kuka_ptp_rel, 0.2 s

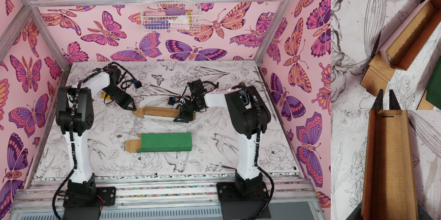R joints 21 118 68 -16 -35 -54, 370 -62 14, 10 65 -75, 99 -15 1, 54. L joints -10 126 96 -61 32 42, 393 144 55, -11 -53 -84, -76 -50 41, 8. Camera -156 9 877, 54 -2 -84, -4 -100 0

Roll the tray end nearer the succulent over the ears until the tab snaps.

R: PTP_REL {A1 -0.11, A2 0.03, A3 0.22, A4 -0.63, A5 -0.06, A6 -0.11}
R: GRIP(50.4)
L: PTP_REL {A1 1.47, A2 -0.37, A3 -1.60, A4 1.54, A5 1.74, A6 -6.47}
L: GRIP(7.5)
